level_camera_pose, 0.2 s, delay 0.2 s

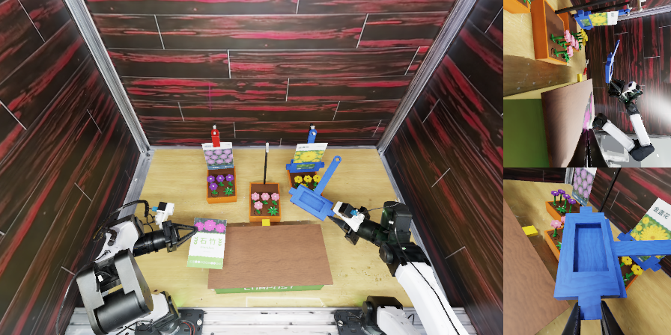R 257 713 383, -65 41 64, 56 -31 77, 20. L -181 730 342, 91 18 38, 23 -97 -8, 3. Camera 914, 0 78 63, 100 0 0
R564678346435541564556469577020 L455682336591518538523403492003

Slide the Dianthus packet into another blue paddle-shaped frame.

R550676343422536551541467585008 L460672347594516531524405477000
